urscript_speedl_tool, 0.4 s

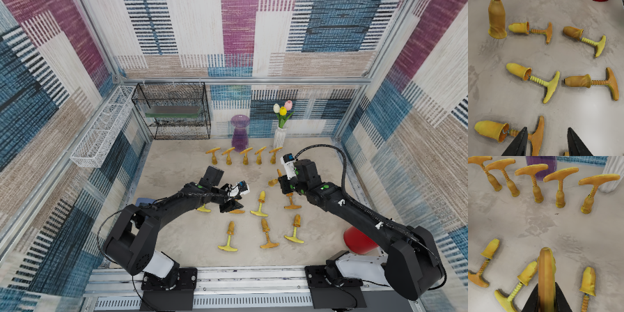R 193 714 452, -35 67 66, 92 12 36, 12. L 18 760 367, 74 66 9, 15 -3 -99, 37. Camera 883, -1 78 63, 100 1 0

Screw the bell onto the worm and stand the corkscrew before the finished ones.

speedl(in_tool([0.149, 0.137, 0.130, -0.53, -0.85, 0.43]), a=5) # right
rq_move(255) # right
speedl(in_tool([-0.108, 0.078, -0.009, 0.35, -0.80, -1.42]), a=5) # left
rq_move(156) # left
